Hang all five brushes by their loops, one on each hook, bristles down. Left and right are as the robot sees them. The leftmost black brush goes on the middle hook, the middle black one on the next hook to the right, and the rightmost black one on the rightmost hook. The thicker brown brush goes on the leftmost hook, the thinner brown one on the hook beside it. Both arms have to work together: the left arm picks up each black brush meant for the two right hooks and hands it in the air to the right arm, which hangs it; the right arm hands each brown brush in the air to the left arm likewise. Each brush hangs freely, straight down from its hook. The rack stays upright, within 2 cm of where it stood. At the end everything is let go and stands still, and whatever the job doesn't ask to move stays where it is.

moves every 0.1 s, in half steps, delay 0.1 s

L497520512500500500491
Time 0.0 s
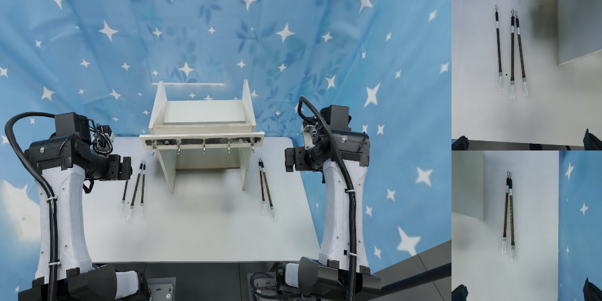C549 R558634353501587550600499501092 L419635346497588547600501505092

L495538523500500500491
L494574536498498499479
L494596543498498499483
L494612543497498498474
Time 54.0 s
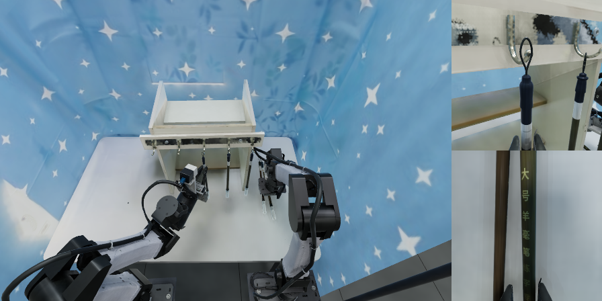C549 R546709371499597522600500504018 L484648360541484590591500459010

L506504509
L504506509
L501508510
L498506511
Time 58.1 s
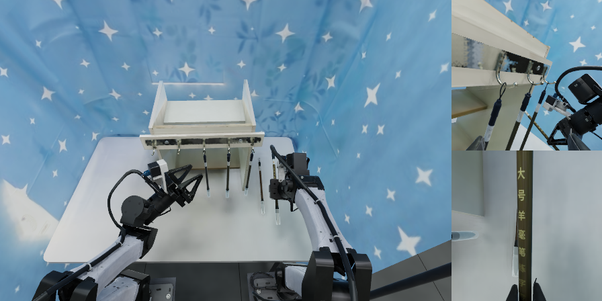C549 R547678356487585551599516499010 L478636348576473559549465420066

R447384464559496559490 L517432406468588501500
R439384461561488558490 L512446410468580513500
R426388455559478557490 L509472427467562522500
R417392447557470555490 L506486442468548524500
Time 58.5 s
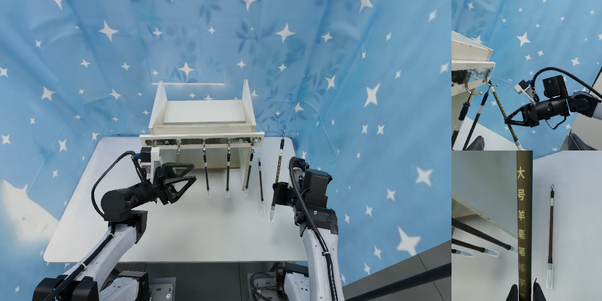C549 R542660351470556578592539508010 L479622337593475526514458410066

R402404442547458556490 L504496457475532520500
R392414438540448556490 L501498469481522514500
R382432444524434551490 L500498481487512509500
R374454448511424545490 L499498490492506505500
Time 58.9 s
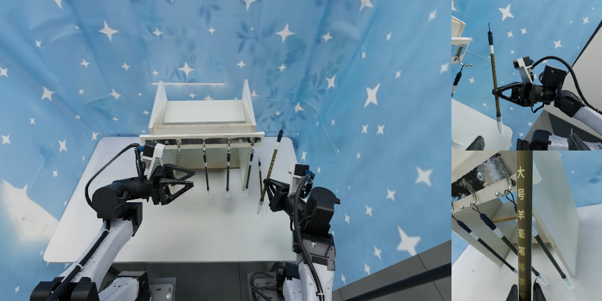C549 R529644345446516583577550540010 L479620331598487512504450414066

R373470450503418535490 L500498496
R378488450494418527490 L499494497
R382504444491418518490 L500492500
R386510437492418512490 L500492500
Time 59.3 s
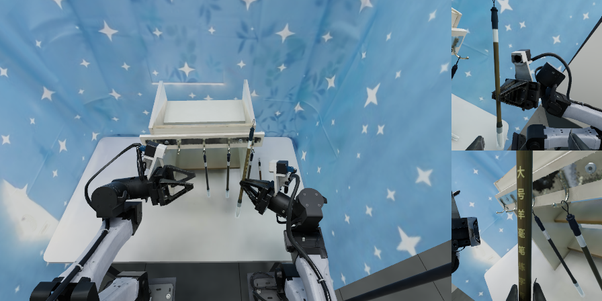C549 R509637339416497554544552573010 L479621330599489509503448415066

R400516434493424507490 L500492500
R416522435492432505490 L500494500
R436522440493446503490 L500494500
R449520446493456500490 L500496500
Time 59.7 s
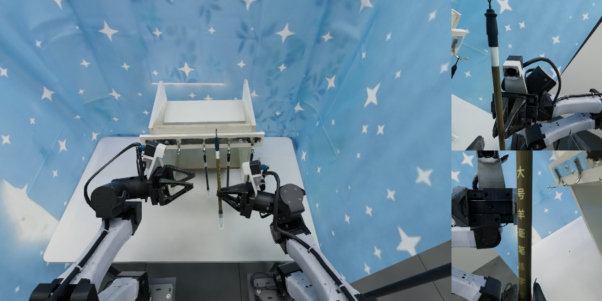C549 R493640331402492517511552585010 L479621330599489509503448415066

R466512457496468500490
R477506469498476499490
R487502480498484499490
R493498486496490500490
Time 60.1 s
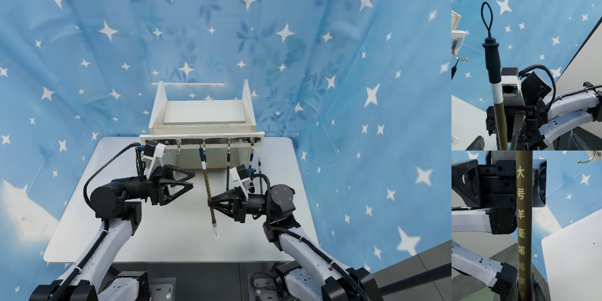C549 R488642325400493502497553585010 L479620330599489510503448415066

R493494488497494501490
R495494490
R496494491
R495494492
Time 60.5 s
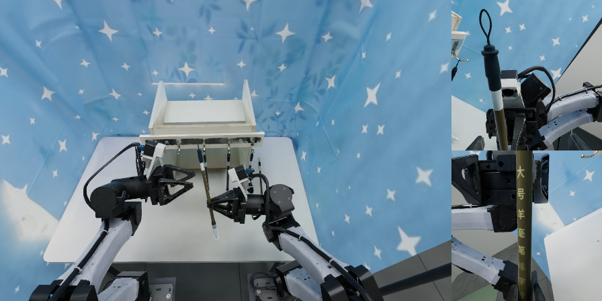C549 R488643325400493500496554584010 L479620330599489510503448415066

R497494493
R498494496
R499494497
R499494497
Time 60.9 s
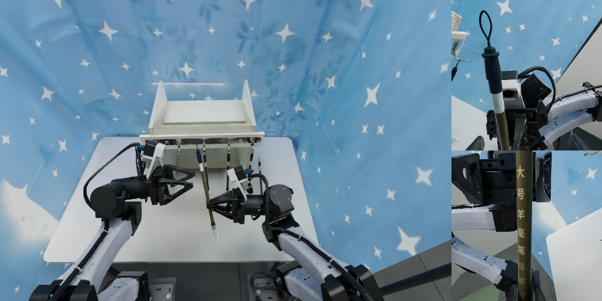C549 R487643324400493499495555583010 L479620330599489510503448415066

R499496497
R500494500
R500496500
R500496500
R500496500
R500496500
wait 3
L510504514
L519506526499502502500
L526502533508502503500
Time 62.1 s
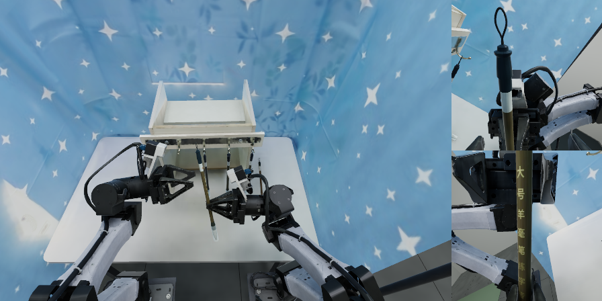C549 R487642324400493498495555583010 L479621332599489511503443418066

L531496534515502502500
L527494524516500501500
L524490515516500501500
L520490510513500501500
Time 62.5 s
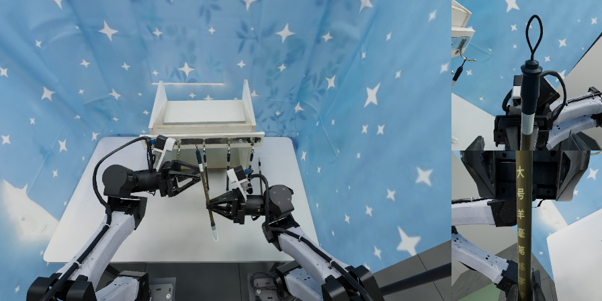C549 R487642324400493498495555583010 L483622336599491509503443418066

L516490508511500502500
L510492506509500501500
L507494504510500499500
L505496503506500499500
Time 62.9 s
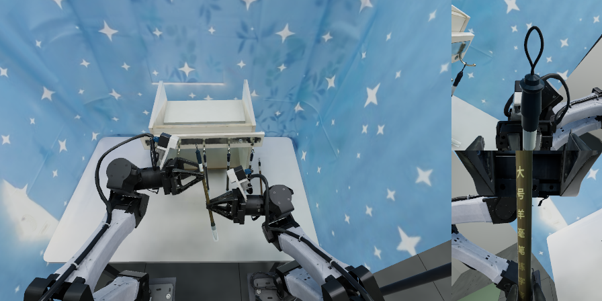C549 R487642324400493498494555583010 L485621337599491510504445416066

L504498500
L504498500
L504500500
hold
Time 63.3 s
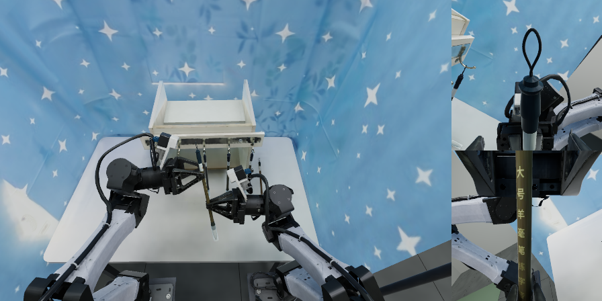C549 R487642324400492498494555584010 L485620337599491510504447416066

hold
hold
hold
hold
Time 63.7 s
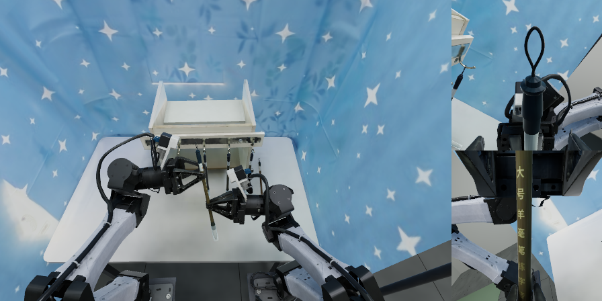C549 R487642324400492498494555584010 L486621337599491510503447415066

L502496497
L502494494
L502494494
L500494493
L500494493
L498492492
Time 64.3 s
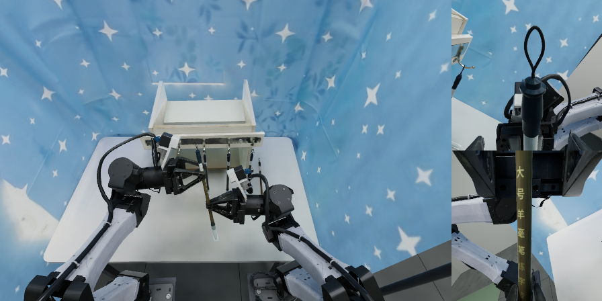C549 R487642324400492498494555584010 L486621337599491509503447416066

L498494492
L499494494
L499496494
hold
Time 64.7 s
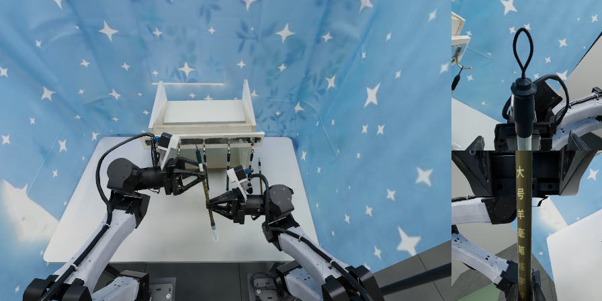C549 R487642324400492498494555584010 L486620336599491509503447415066

hold
hold
hold
hold
L500502500500500500460
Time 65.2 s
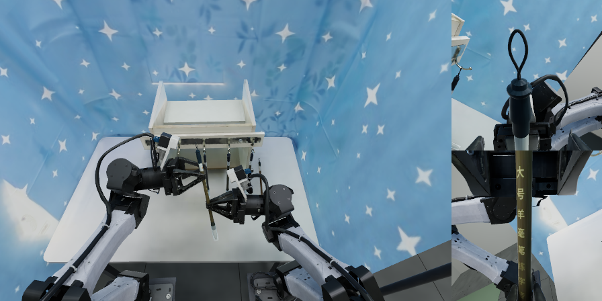C549 R487642324400492498494555584010 L486620336599491509503447415066

L500500500500500500460
L500502500500500500478
L500500500500500500495
hold
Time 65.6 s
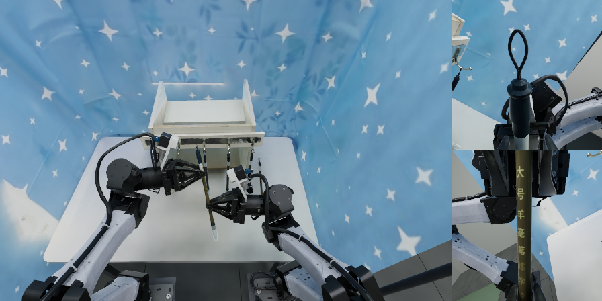C549 R487642324400492498494555584010 L486620336599491509503447415024

hold
hold
hold
L500502500500500500488
L500502500500500500488
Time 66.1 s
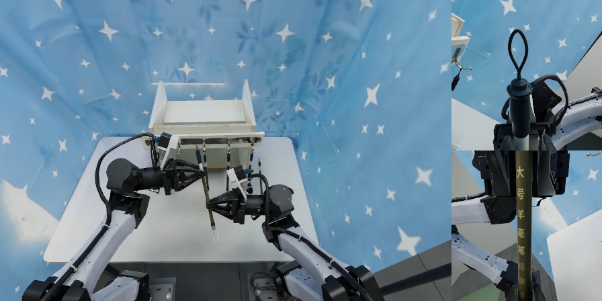C549 R487642324400492498494554584010 L486620336599491510503447415020

L500502500500500500494
hold
hold
hold
L501502498499502502489
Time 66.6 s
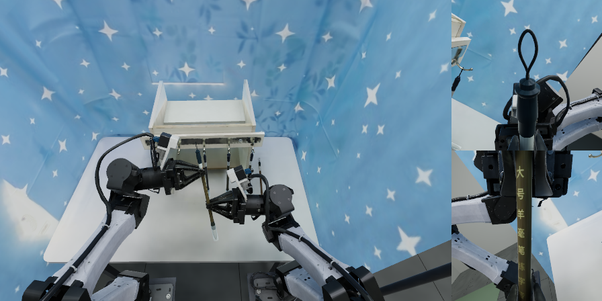C549 R487642323400492498494554584010 L486620336599490510504447415011

L500502500499502502489
L501500498500502500490
L501502498500502500490
L500502500499502502490
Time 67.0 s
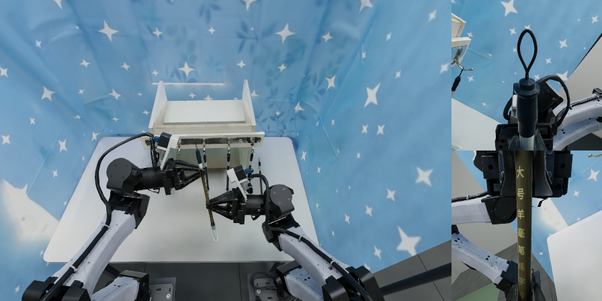C549 R487642323400492498494554584010 L486620336599490510504448415011

hold
hold
R501502503500500500518
R501502503500500500518
R500502500500500500514
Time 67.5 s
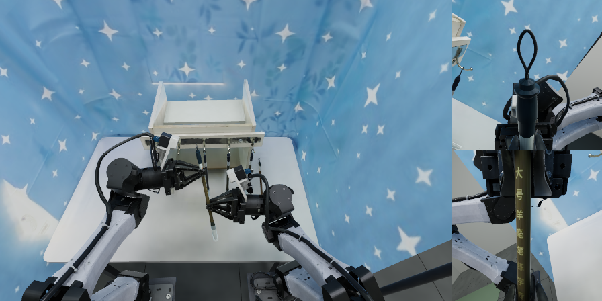C549 R487642324400492498494554584020 L486620336599491509503447415011

L501498503
L500496504
L500496504
R508500498 L500496504
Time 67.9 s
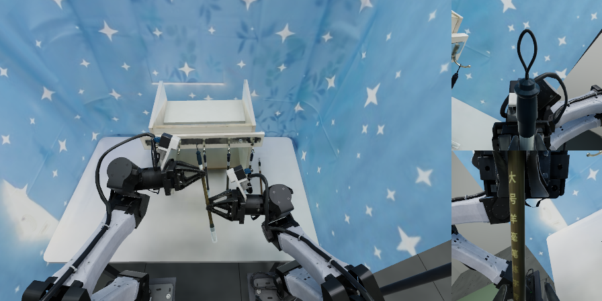C549 R487642324400492498494554584027 L486620336599492508503447415011

R517500499
R535510501497500498500 L498498503505488496491
R550522503493502496500 L498498506512476493491
R561552523479516492500 L493502507519458493490
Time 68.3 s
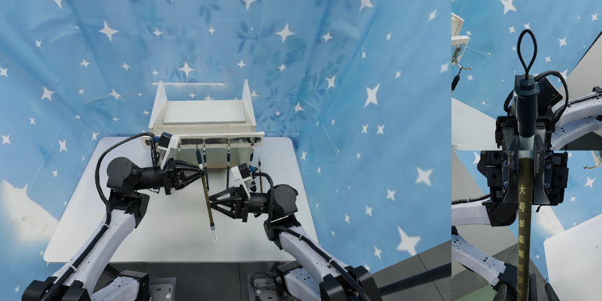C549 R490640325400491501496550586027 L486619336599491510504448414011

R567578543466528490500 L489512510523446493491
R567592562464540489500 L479518518532434499491
R561598572468548487500 L472522529534426503491
R566598578479554482500 L460522536535420508490
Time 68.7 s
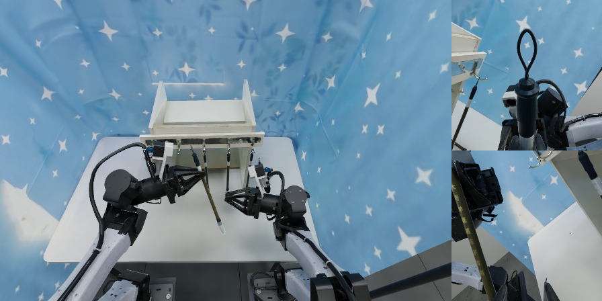C549 R501651335402498521514567573027 L485619335594486532523457413011

R575592583488558474500 L453522541534416510491
R590590581491556466500 L435538546531414515491
R599582582490554460500 L419554553524412518491
R606566579492546452500 L403576555517412522491
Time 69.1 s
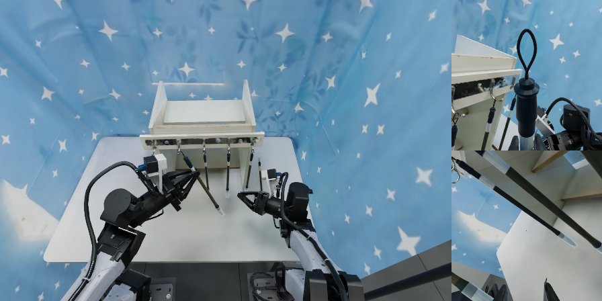C549 R514668347414517548542578547027 L480621338577481561556474421011

R607560573488542448500 L395586549511412524491
R595554570484532443500 L387596544507414526491
R583548570479526439500 L382600541503416528491
R560538581475520434500 L387594539499424528491
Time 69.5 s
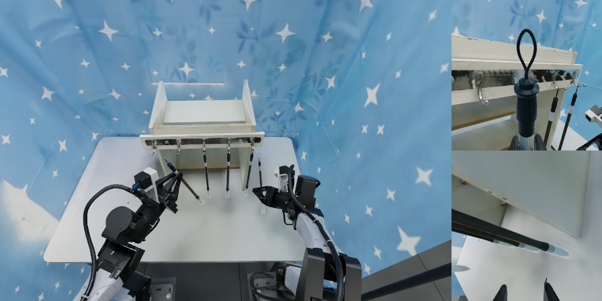C549 R529679358434545560567571521027 L466632343547482586586487450011

R540534590472516432500 L393586541496432528491
R523536583472512437500 L410566540493448522491
R520542572473512442500 L429560540489464517491
R520548551475508453500 L456548531491480511491
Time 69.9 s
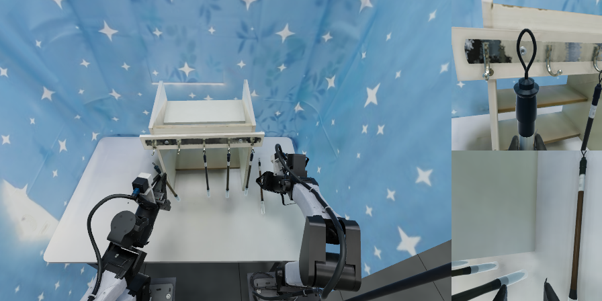C549 R534685371456573553587549505027 L452642350520487597598498480011

R519550538479506463500 L474538522491490506491
R515540521485502476500 L489532510493496503491
R510530511488498485500 L493524503
R504516505493498493500 L497518498
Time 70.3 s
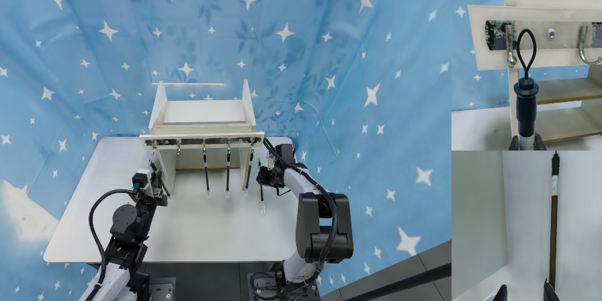C549 R537692376472585545594533497027 L447645354513491599599501487011

R498508503498496496500 L497518498
R494504501 L497518498
R493502500 L498518496
R491502499498494499500 L499518497
